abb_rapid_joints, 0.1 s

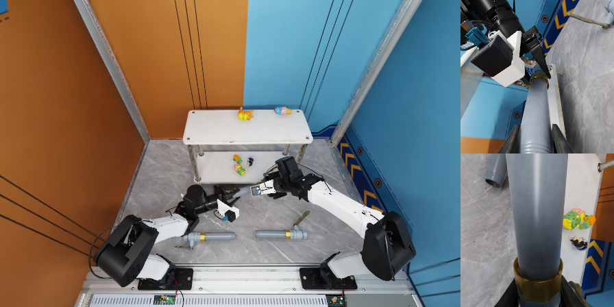R joints 29 83 60 -27 -9 -78, 326 -90 153, 46 44 -77, 78 21 59, 41. L joints -30 81 24 49 36 74, 271 32 177, 40 -91 -13, -37 -3 -93, 34. Camera -124 53 893, 65 1 -76, 0 -100 -1
T_ROB_R: MoveAbsJ [29.3,83.3,59.7,-27.1,-9.4,-78.4], vmax, fine, tool0;
T_ROB_R: g_MoveTo 40.7;
T_ROB_L: MoveAbsJ [-29.7,81.4,23.7,48.6,36.1,74.4], vmax, fine, tool0;
T_ROB_L: g_MoveTo 33.8;

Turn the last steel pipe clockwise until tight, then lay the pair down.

T_ROB_R: MoveAbsJ [29.2,83.1,59.4,-27.4,-10.4,-79.2], vmax, fine, tool0;
T_ROB_R: g_MoveTo 0.0;
T_ROB_L: MoveAbsJ [-30.3,81.9,23.7,47.2,34.8,112.6], vmax, fine, tool0;
T_ROB_L: g_MoveTo 0.0;
